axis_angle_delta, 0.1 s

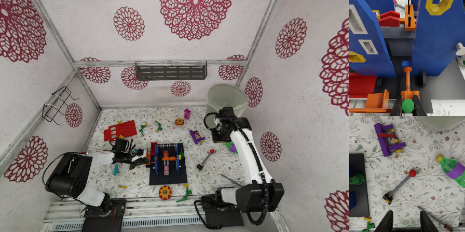R 270 -303 233, 31 -1 -95, 0 -100 1, 36. L 228 108 66, 1 -87 -50, -100 -1 0, 11. Camera -116 -46 884, 65 -3 -76, -4 -100 0

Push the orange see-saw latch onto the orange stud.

right position: 0.0 0.0 0.0; gripper: 3.6
left position: -0.1 -0.9 0.1; rotation: -0.36 -0.42 0.83 0.1; gripper: 0.0
